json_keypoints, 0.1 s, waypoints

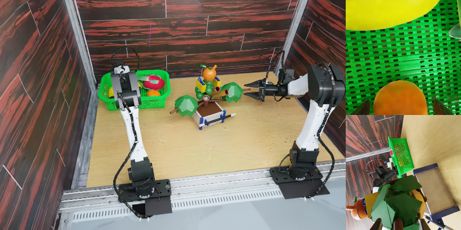R 406 -217 145, 45 86 -22, -30 -8 -95, 40. L 542 351 37, 35 -17 -92, -15 -98 12, 76. Camera -462 256 835, 72 -9 -68, -12 -99 0
{"right": {"points": [352.3, -321.1, 171.0, 415.5, -214.8, 173.3, 397.5, -219.8, 116.1]}, "left": {"points": [499.6, 371.7, 147.8, 534.4, 304.5, 43.1, 549.1, 398.4, 31.5]}}

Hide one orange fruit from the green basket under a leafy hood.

{"right": {"points": [352.0, -321.0, 170.6, 415.0, -214.7, 173.0, 397.9, -219.9, 116.4]}, "left": {"points": [499.5, 373.6, 149.7, 534.3, 306.1, 45.0, 549.7, 400.8, 33.6]}}
